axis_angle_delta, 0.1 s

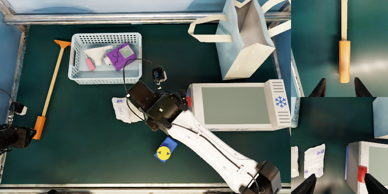R 352 -77 165, 50 -27 -83, 7 -94 34, 81. L 256 452 71, 33 -6 -94, -16 -99 1, 46. Camera 150 -1 853, 29 1 -96, 0 -100 -1

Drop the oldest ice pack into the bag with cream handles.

right position: -0.1 2.5 -4.0; rotation: 0.72 0.69 -0.07 14.9; gripper: 8.2
left position: 0.1 -0.1 0.0; rotation: -0.65 -0.72 -0.25 0.6; gripper: 4.7
